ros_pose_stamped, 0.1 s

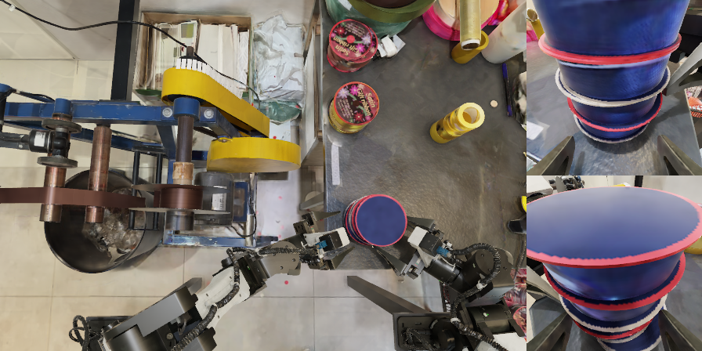R 224 -209 67, 55 77 -32, 81 -59 -2, 77. L 227 -117 39, 33 -91 -24, -94 -33 0, 75. Camera 233 53 843, 14 0 -99, -1 -100 0
right_pose: {position: {x: 0.2241, y: -0.2086, z: 0.0673}, orientation: {x: -0.725, y: -0.363, z: -0.518, w: 0.272}}
right_gripper: {position: 0.0769}
left_pose: {position: {x: 0.2273, y: -0.1175, z: 0.0394}, orientation: {x: 0.644, y: -0.456, z: 0.503, w: 0.354}}
left_gripper: {position: 0.0753}

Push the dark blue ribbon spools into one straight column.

right_pose: {position: {x: 0.2243, y: -0.2085, z: 0.0685}, orientation: {x: -0.724, y: -0.364, z: -0.521, w: 0.270}}
right_gripper: {position: 0.0770}
left_gripper: {position: 0.0740}
